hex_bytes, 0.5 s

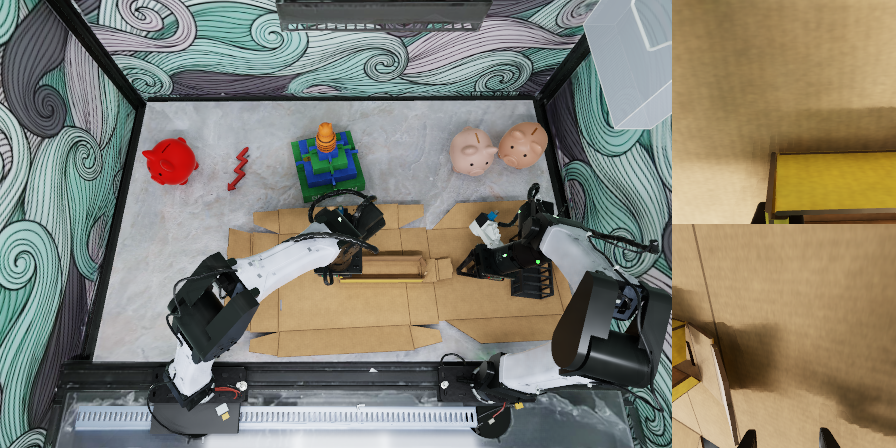R 299 858 204, -50 87 -3, 87 50 -1, 30. L 8 860 212, 1 100 -1, 100 -1 0, 8. Camera 893, 0 94 35, 100 0 0

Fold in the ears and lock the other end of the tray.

80580B82080580D7FCB36800800800800800800FFF
